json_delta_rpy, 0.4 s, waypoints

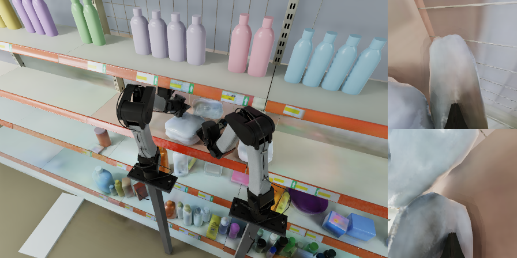R 312 105 49, 78 50 -38, 4 -64 -76, 0. L 387 221 112, 79 -36 -49, 46 -17 87, 0. Camera -435 -141 811, 67 27 -69, 38 -93 0

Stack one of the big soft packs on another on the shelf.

{"right": {"position": {"x": -0.7, "y": 52.1, "z": -1.6}, "rotation": {"roll": 2.4, "pitch": 0.7, "yaw": -4.2}}, "left": {"position": {"x": 0.8, "y": -2.0, "z": 1.8}, "rotation": {"roll": 0.7, "pitch": -0.8, "yaw": -1.0}}}
